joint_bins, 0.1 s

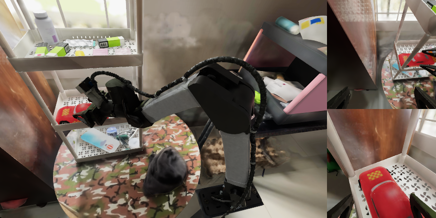R joints 49 116 66 32 -14 -4, 338 144 317, 42 86 -30, 90 -44 -1, 83. L joints 41 40 65 -67 35 26, 194 350 491, 84 -3 -55, -2 -100 2, 93. Camera -89 -7 745, 66 -22 -72, -21 -97 10

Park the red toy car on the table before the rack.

129 129 129 128 128 128 224 128 128 128 128 128 128 255
